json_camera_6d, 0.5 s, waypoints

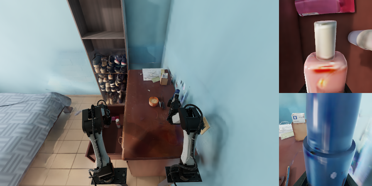R 319 51 965, 33 -63 70, 94 23 -24, 46. L -302 288 996, -3 57 82, 100 2 2, 39. Camera 839, 0 -70 -72
{"right": {"position": [0.319, 0.051, 0.965], "rotation": [0.013, -0.741, -0.671, 0.944, 0.230, -0.236], "gripper": 0.046}, "left": {"position": [-0.302, 0.288, 0.996], "rotation": [0.003, -0.820, 0.573, 1.000, 0.021, 0.024], "gripper": 0.039}}

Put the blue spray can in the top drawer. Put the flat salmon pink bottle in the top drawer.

{"right": {"position": [0.319, 0.052, 0.966], "rotation": [0.015, -0.744, -0.668, 0.944, 0.230, -0.235], "gripper": 0.035}, "left": {"position": [-0.311, 0.357, 1.053], "rotation": [-0.006, -0.807, 0.590, 1.000, 0.001, 0.011], "gripper": 0.028}}
